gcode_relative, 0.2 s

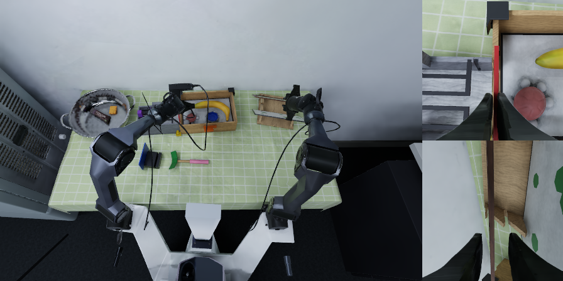R 445 -372 168, 64 5 -77, -76 14 -63, 21. L 434 96 143, 55 5 -83, 8 -100 -1, 4. Camera -142 -29 938, 46 -2 -89, 0 -100 2

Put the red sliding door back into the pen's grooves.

T1 G91 G1 X0.0 Y0.0 Z0.0 A0.0 B0.0 C0.0 S20.4
T2 G91 G1 X0.1 Y0.1 Z-4.9 A0.2 B0.7 C0.0 S0.0
